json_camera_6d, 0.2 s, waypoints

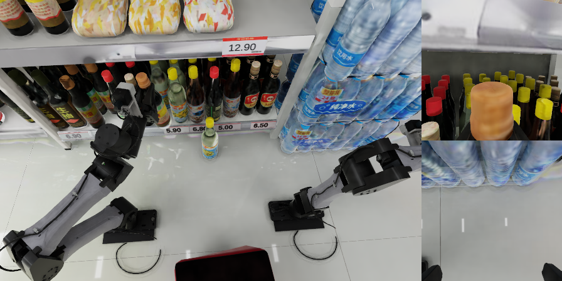R 593 55 763, -4 1 100, 100 -4 4, 92. L -177 -147 647, 21 -95 23, 97 18 -14, 30. Camera 787, 0 -47 -88
{"right": {"position": [0.593, 0.055, 0.763], "rotation": [-0.038, -0.999, 0.009, 0.998, -0.038, 0.041], "gripper": 0.092}, "left": {"position": [-0.177, -0.147, 0.647], "rotation": [-0.092, -0.249, -0.964, 0.974, 0.178, -0.139], "gripper": 0.030}}

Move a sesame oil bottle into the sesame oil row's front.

{"right": {"position": [0.593, 0.055, 0.763], "rotation": [-0.038, -0.999, 0.009, 0.998, -0.037, 0.041], "gripper": 0.092}, "left": {"position": [-0.203, -0.124, 0.660], "rotation": [-0.021, -0.314, -0.949, 0.989, 0.134, -0.066], "gripper": 0.000}}
